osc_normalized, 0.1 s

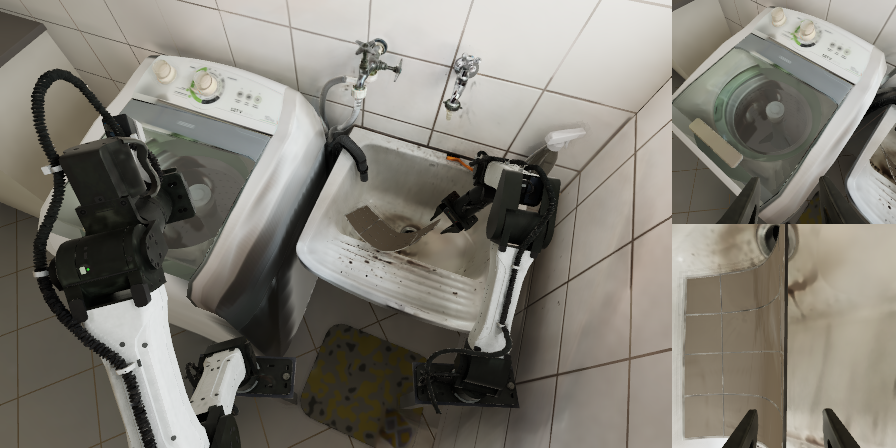R 424 -236 217, -6 48 -88, -72 -63 -29, 42. L 227 309 675, 75 28 -59, 34 -94 -1, 40. Camera -82 22 1140, 47 3 -88, 4 -100 -1

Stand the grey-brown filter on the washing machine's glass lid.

[0.001, 0.008, -0.010, 0.000, 0.000, 0.000, 0.09, 0.000, 0.000, 0.000, 0.000, 0.000, 0.000, 0.14]
